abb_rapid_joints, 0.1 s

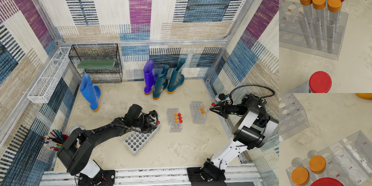R joints -41 109 85 -76 -56 -101, 338 -410 157, 46 69 -57, 82 -57 -3, 15. L joints -42 89 49 1 30 21, 255 -31 136, 17 -82 -54, -97 -22 3, 41. Camera -107 58 887, 63 -1 -78, -3 -100 -1
T_ROB_R: MoveAbsJ [-41.2,108.7,84.5,-75.8,-56.0,-100.6], vmax, fine, tool0;
T_ROB_R: g_MoveTo 14.5;
T_ROB_L: MoveAbsJ [-41.9,88.5,49.2,0.8,29.6,20.6], vmax, fine, tool0;
T_ROB_L: g_MoveTo 41.5;

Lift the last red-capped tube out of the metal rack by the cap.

T_ROB_R: MoveAbsJ [-39.3,107.6,83.8,-73.1,-55.7,-98.6], vmax, fine, tool0;
T_ROB_R: g_MoveTo 10.1;
T_ROB_L: MoveAbsJ [-43.1,91.9,51.9,4.6,28.3,19.4], vmax, fine, tool0;
T_ROB_L: g_MoveTo 41.6;
